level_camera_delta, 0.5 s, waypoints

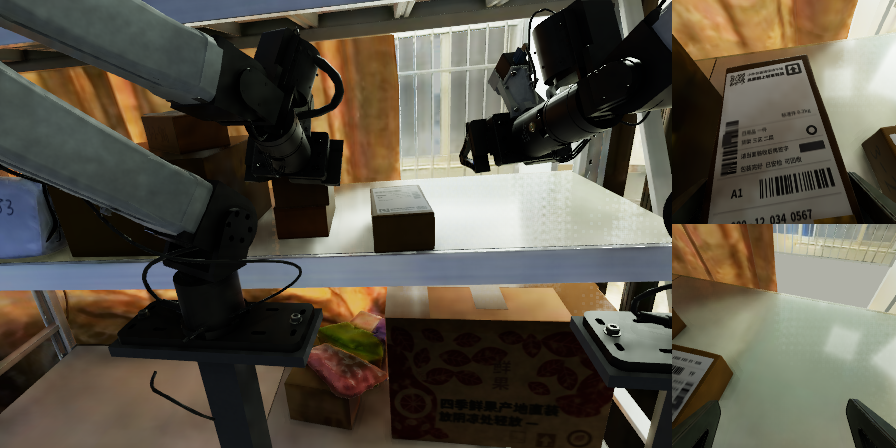R 225 125 571, -19 42 89, 98 1 21, 92. L -66 135 593, 5 53 84, 99 11 -13, 91. Camera 236, -3 35 94, 100 9 0

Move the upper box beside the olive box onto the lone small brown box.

R500500500500500500501 L501516504498492487501
